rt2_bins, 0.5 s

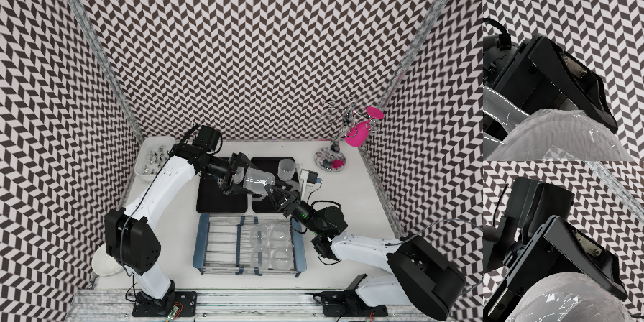R 269 -31 303, 53 77 36, 72 -19 -66, 72. L 285 23 301, -18 -92 -34, 94 -26 21, 73. Camera -112 52 887, 63 0 -78, 0 -100 0

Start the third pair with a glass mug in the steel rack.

0 129 128 127 128 129 127 186 128 128 128 128 128 128 164
